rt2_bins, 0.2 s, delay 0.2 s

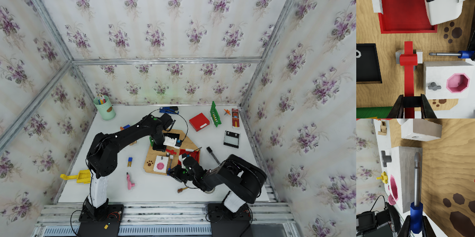R 184 -17 43, 26 80 -54, -9 -54 -84, 13. L 302 17 101, -3 -17 -99, -99 16 0, 22. Camera -127 -60 887, 64 -1 -77, -1 -100 0

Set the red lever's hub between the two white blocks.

0 128 128 128 128 128 128 255 129 128 128 128 128 129 255
